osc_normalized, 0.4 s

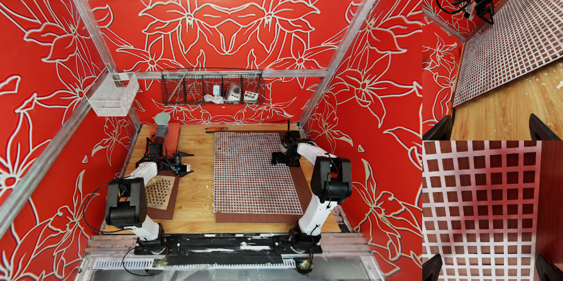R 388 -327 45, 21 4 -98, -10 -99 -6, 92. L 336 169 142, 28 -89 -35, -72 5 -70, 77. Camera -136 63 872, 65 1 -76, 0 -100 -1

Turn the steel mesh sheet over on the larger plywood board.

[0.011, 0.119, -0.010, 0.009, -0.002, 0.001, -0.92, 0.000, 0.000, 0.000, 0.000, 0.000, 0.000, -0.63]
